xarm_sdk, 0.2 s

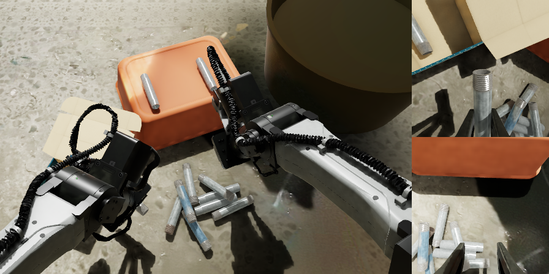R 332 -60 122, 40 16 -90, 40 -92 1, 38. L 234 151 99, 38 5 -92, 72 -65 26, 19. Camera 0 4 720, 51 -2 -86, -1 -100 1
right.set_servo_cartesian([332.1, -60.3, 121.7, 179.3, -25.4, 23.8])
right.set_gripper_position(344)
left.set_servo_cartesian([233.8, 151.0, 99.3, 164.2, -16.2, 52.5])
left.set_gripper_position(174)

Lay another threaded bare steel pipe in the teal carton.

right.set_servo_cartesian([303.4, -46.4, 132.0, 179.5, -28.0, 22.4])
right.set_gripper_position(352)
left.set_servo_cartesian([242.4, 175.4, 120.5, 162.8, -13.4, 56.7])
left.set_gripper_position(0)
